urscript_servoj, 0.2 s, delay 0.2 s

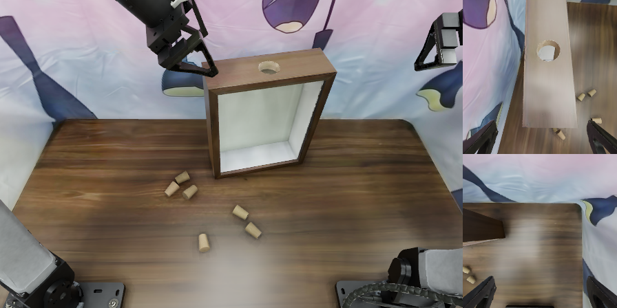R joints -12 77 99 -85 -6 -11, 273 -331 313, 46 1 -89, 1 -100 0, 93. L joints -28 98 114 -76 26 45, 307 41 313, 18 -60 -78, -98 -20 -7, 93. Camera -81 5 559, 60 -1 -80, -1 -100 1
servoj([-0.2075, 1.3443, 1.7330, -1.4841, -0.1049, -0.1979]) # right
rq_move(0) # right
servoj([-0.4930, 1.7162, 1.9927, -1.3335, 0.4561, 0.7785]) # left
rq_move(1) # left

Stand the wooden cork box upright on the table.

servoj([-0.4931, 1.7273, 2.0040, -1.3337, 0.4563, 0.7777]) # left
rq_move(0) # left
